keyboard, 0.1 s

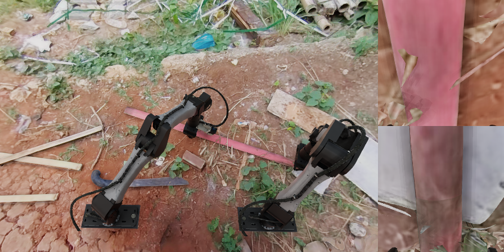R 494 991 365, -1 100 -1, -37 -1 -93, 69. L 15 1002 537, -1 100 3, -36 2 -93, 73. Camera 1044, -1 87 49, 100 1 0

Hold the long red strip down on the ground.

R> f3 x1 L> f3 x1
